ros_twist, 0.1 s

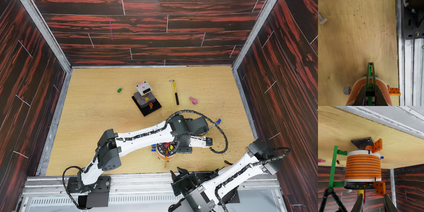R 27 -95 144, 70 31 -65, -40 91 0, 27. L 131 -152 146, 0 -25 -97, -99 12 -3, 15. Camera -108 -8 936, 50 -3 -86, -3 -100 1

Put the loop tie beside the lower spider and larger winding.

right_twist: {linear: {x: 0.000, y: 0.000, z: 0.000}, angular: {x: 0.00, y: 0.00, z: 0.00}}
right_gripper: {position: 0.028}
left_twist: {linear: {x: 0.003, y: 0.007, z: 0.004}, angular: {x: 0.00, y: 0.00, z: 0.00}}
left_gripper: {position: 0.000}
